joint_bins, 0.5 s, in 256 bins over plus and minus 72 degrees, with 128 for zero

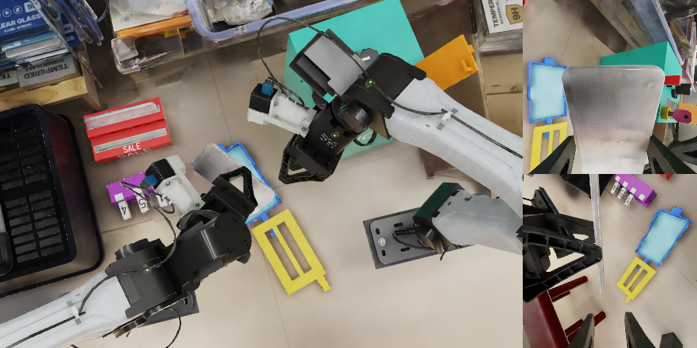R joints 34 74 49 -56 -37 -8, 130 -40 302, -23 56 -79, 63 -53 -57, 30. L joints -76 45 16 -18 -28 -97, 134 47 264, 61 -47 -64, 27 -64 72, 66. Camera -8 36 1157, 16 -4 -99, -23 -97 0

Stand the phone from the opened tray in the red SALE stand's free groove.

132 130 125 136 128 132 84 128 129 129 128 128 128 67
